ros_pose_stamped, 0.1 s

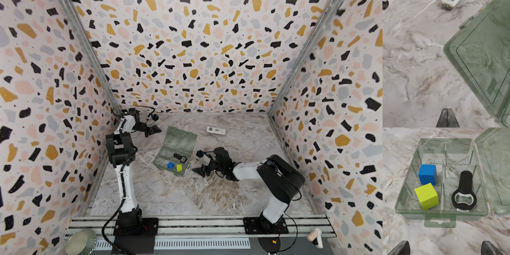R 291 19 62, 31 83 -47, 93 -36 -1, 70. L 512 246 96, 20 -80 -56, -97 -26 2, 0. Camera -129 50 868, 65 -1 -76, -1 -100 0
right_pose: {position: {x: 0.2908, y: 0.0191, z: 0.0622}, orientation: {x: -0.708, y: -0.485, z: -0.420, w: 0.295}}
right_gripper: {position: 0.0697}
left_pose: {position: {x: 0.5124, y: 0.2460, z: 0.0958}, orientation: {x: 0.705, y: -0.534, z: 0.365, w: 0.292}}
left_gripper: {position: 0.0000}

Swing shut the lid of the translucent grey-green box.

right_pose: {position: {x: 0.2913, y: 0.0274, z: 0.0506}, orientation: {x: -0.711, y: -0.482, z: -0.420, w: 0.293}}
right_gripper: {position: 0.0703}
left_pose: {position: {x: 0.5374, y: 0.2314, z: 0.0818}, orientation: {x: 0.698, y: -0.513, z: 0.394, w: 0.306}}
